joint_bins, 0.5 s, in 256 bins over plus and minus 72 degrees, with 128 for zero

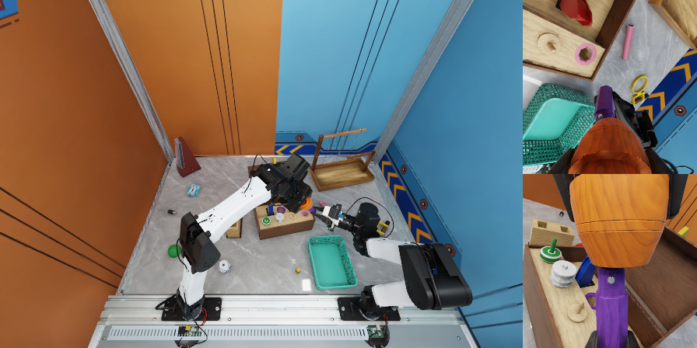R joints 4 81 21 50 -57 -35, 302 -140 158, 47 88 -10, 81 -38 44, 19. L joints -50 112 117 -62 11 -94, 292 -87 235, 20 -53 -82, 61 -59 53, 51. Camera -127 59 879, 65 1 -76, 0 -100 -1

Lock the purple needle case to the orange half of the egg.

128 128 128 128 128 128 0 129 127 126 128 128 129 37
